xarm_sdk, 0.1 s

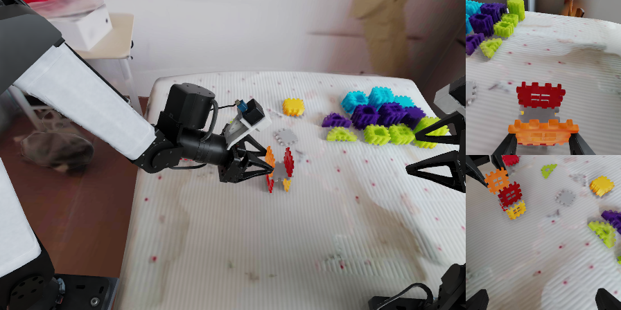R 233 -295 168, 38 66 -64, 87 -50 -1, 94. L 258 -37 91, 15 -91 -39, -98 -19 7, 47. Camera -99 22 501, 67 1 -75, 5 -100 3
right.set_servo_cartesian([232.7, -294.6, 168.0, -179.4, -49.9, 59.5])
right.set_gripper_position(840)
left.set_servo_cartesian([257.7, -36.8, 90.6, 170.4, -66.8, -70.3])
left.set_gripper_position(422)

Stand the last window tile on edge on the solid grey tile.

right.set_servo_cartesian([232.6, -294.5, 167.7, -179.3, -49.9, 59.4])
right.set_gripper_position(850)
left.set_servo_cartesian([262.2, -44.1, 112.2, 179.7, -71.4, -79.6])
left.set_gripper_position(27)
